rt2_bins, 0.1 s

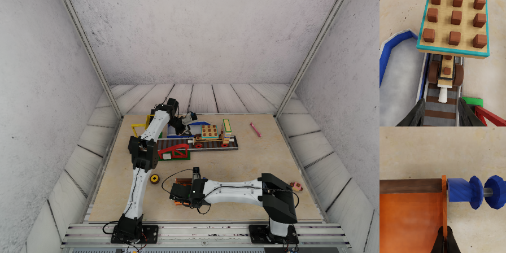R 164 29 78, 47 -3 -88, 0 -100 4, 4. L 492 64 125, 5 -64 -76, -99 -15 6, 42. Camera -125 54 880, 66 1 -75, 0 -100 -1

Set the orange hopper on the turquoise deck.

0 139 120 144 132 127 128 255 128 129 128 130 143 147 136
